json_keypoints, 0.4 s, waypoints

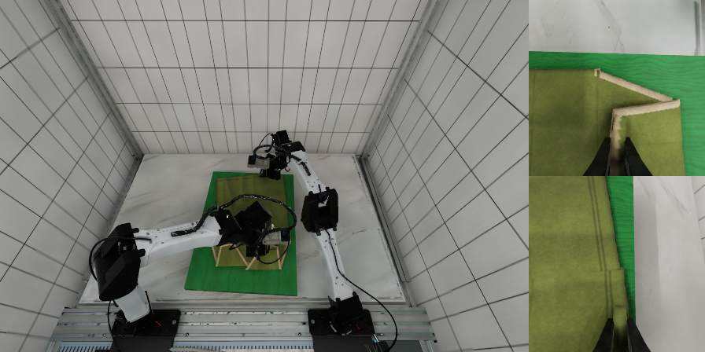R 539 -57 104, 20 55 -81, 97 -4 22, 11. L 206 -79 123, 9 -49 -87, -99 -1 -10, 12. Camera -108 -66 886, 63 0 -78, 0 -100 0
{"right": {"points": [514.5, -123.3, 200.9, 523.6, -56.1, 100.7, 554.2, -57.3, 107.6]}, "left": {"points": [194.5, -21.0, 227.4, 189.8, -79.5, 121.5, 221.8, -79.3, 124.9]}}

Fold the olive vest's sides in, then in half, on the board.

{"right": {"points": [514.5, -123.3, 200.9, 529.1, -56.3, 101.9, 548.6, -57.0, 106.3]}, "left": {"points": [115.5, -24.6, 281.0, 156.0, -90.6, 188.8, 173.5, -90.1, 198.3]}}
